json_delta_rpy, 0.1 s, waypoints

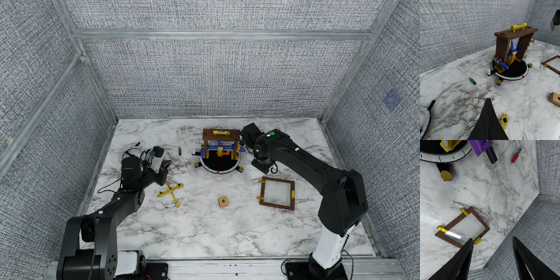R 369 -176 156, 39 -35 -85, 63 -57 53, 62. L 367 221 141, 76 -54 -36, -58 -82 -1, 0. Camera -119 60 885, 63 0 -78, -1 -100 0

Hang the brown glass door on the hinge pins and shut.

{"right": {"position": {"x": -51.9, "y": -48.9, "z": -28.3}, "rotation": {"roll": -4.4, "pitch": 22.0, "yaw": 10.4}, "grip": 0.65}, "left": {"position": {"x": 0.3, "y": -0.2, "z": 0.9}, "rotation": {"roll": 0.2, "pitch": -0.1, "yaw": 0.2}}}
